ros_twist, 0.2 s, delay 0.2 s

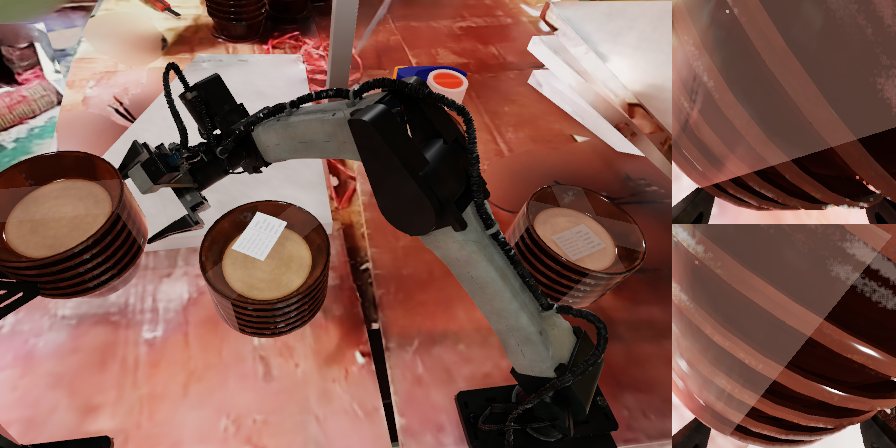R 307 207 113, -43 86 -28, 69 51 52, 94. L 191 310 116, 43 -84 -32, -56 -53 64, 94. Camera -88 -3 554, 61 -13 -78, -13 -99 7

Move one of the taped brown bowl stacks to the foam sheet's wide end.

right_twist: {linear: {x: 0.122, y: -0.038, z: 0.088}, angular: {x: 0.33, y: -0.08, z: -0.25}}
right_gripper: {position: 0.094}
left_twist: {linear: {x: 0.187, y: -0.068, z: 0.027}, angular: {x: -0.09, y: -0.14, z: -0.51}}
left_gripper: {position: 0.094}
